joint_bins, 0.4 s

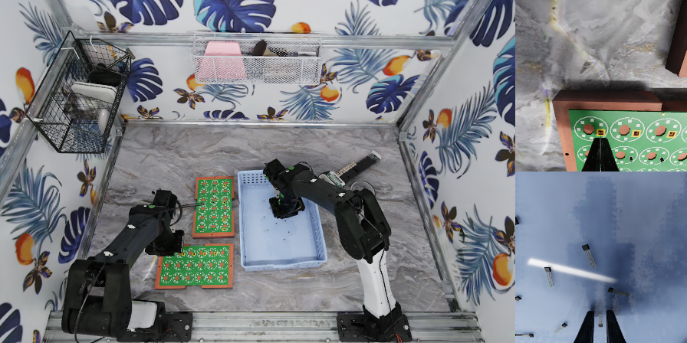R joints 35 125 94 -58 1 19, 344 -69 20, 0 0 -100, 27 -96 0, 12. L joints -5 80 44 -54 0 -7, 207 287 46, -2 1 -100, 3 -100 -1, 2. Camera -110 43 981, 55 -2 -84, 0 -100 2

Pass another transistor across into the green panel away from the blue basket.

128 130 128 127 128 128 31 128 130 128 129 128 129 0
